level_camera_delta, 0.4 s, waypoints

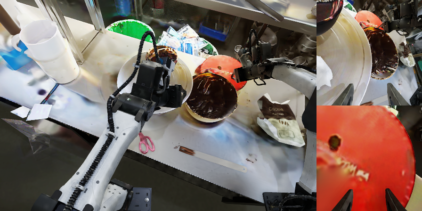R 411 724 553, -14 87 47, 96 0 27, 49. L 72 516 319, 61 61 51, 79 -49 -36, 49. Camera 745, 1 89 46, 100 -1 0

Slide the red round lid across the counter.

R523530494489501498501 L572490475505458448493
